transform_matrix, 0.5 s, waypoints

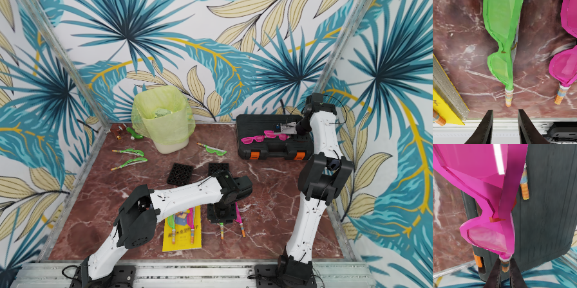R 515 -424 153, 35 3 -94, 94 -7 34, 9. L 167 -91 55, -21 0 -98, 0 -100 -1, 31. Camera -33 -62 793, 62 -2 -79, -1 -100 1
right matrix: 0.056 0.936 0.346 0.515 0.997 -0.070 0.029 -0.424 0.051 0.344 -0.938 0.153; gripper: 0.009
left matrix: 0.978 0.002 -0.208 0.167 0.004 -1.000 0.005 -0.091 -0.208 -0.005 -0.978 0.055; gripper: 0.031

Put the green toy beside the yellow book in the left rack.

right matrix: 0.056 0.936 0.348 0.515 0.997 -0.070 0.029 -0.424 0.052 0.345 -0.937 0.153; gripper: 0.000
left matrix: 0.978 0.000 -0.207 0.157 0.001 -1.000 0.003 -0.097 -0.207 -0.003 -0.978 0.019; gripper: 0.032
